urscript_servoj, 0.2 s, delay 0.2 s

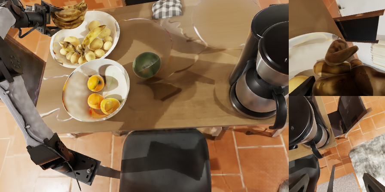R joints -12 77 100 -83 -5 -12, 282 -354 324, 49 0 -87, 2 -100 1, 92. L joints 40 138 119 -38 42 -44, 514 591 113, 73 -26 -64, 60 -22 77, 77. Camera 45 -75 689, 35 29 -89, 33 -93 -17
servoj([-0.2125, 1.3446, 1.7425, -1.4549, -0.0929, -0.2114]) # right
rq_move(0) # right
servoj([0.6966, 2.4043, 2.0805, -0.6676, 0.7260, -0.7601]) # left
rq_move(41) # left

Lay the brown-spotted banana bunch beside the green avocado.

servoj([0.6004, 2.2660, 2.0101, -0.7258, 0.7115, -0.8098]) # left
rq_move(49) # left
